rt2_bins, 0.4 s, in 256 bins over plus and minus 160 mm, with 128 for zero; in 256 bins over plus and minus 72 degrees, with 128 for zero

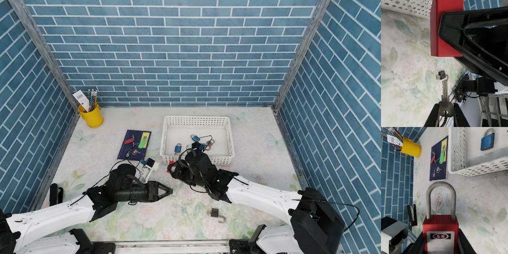R 254 -2 163, 52 65 -56, -1 -65 -76, 38. L 175 17 143, 20 -87 -44, -27 -49 83, 18. Camera -130 -51 868, 64 -2 -77, -1 -100 1

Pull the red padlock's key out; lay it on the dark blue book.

0 128 128 128 128 128 129 255 127 127 129 128 128 128 219
